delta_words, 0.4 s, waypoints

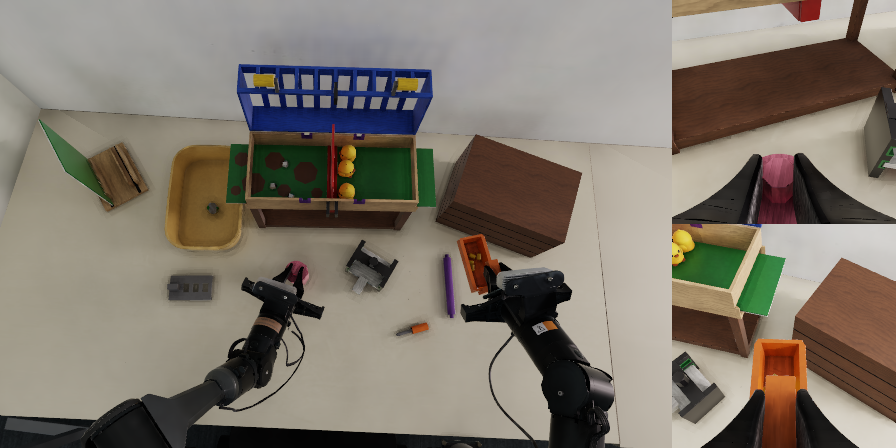R 281 705 124, -15 64 75, 98 0 20, 16. L -52 899 159, 30 46 84, 94 2 -34, 15. Camera 1002, 3 96 28, 100 -3 0

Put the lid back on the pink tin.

R right 0 tipaway 0 close 16 L right 3 down 1 away 5 tipright 1 close 5
